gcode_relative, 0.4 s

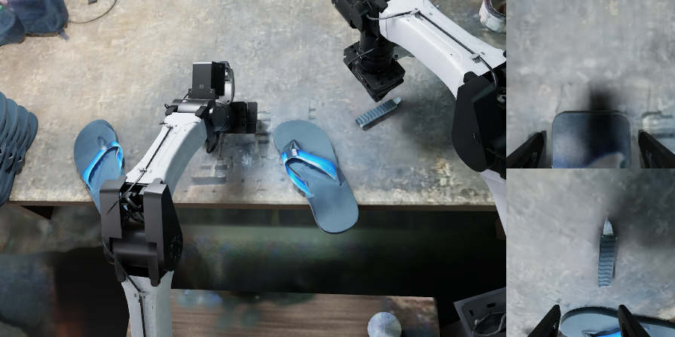R 457 -208 265, 7 2 -100, -97 -23 -7, 56. L 540 78 185, 44 -17 -88, -35 -94 1, 91. Camera -9 -4 1031, 44 7 -90, -25 -95 -20

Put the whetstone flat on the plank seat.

T1 G91 G1 X-9.1 Y-6.6 Z-16.6 A-0.6 B2.9 C-1.1 S56.1
T2 G91 G1 X0.0 Y0.0 Z0.0 A0.0 B0.0 C0.0 S50.0
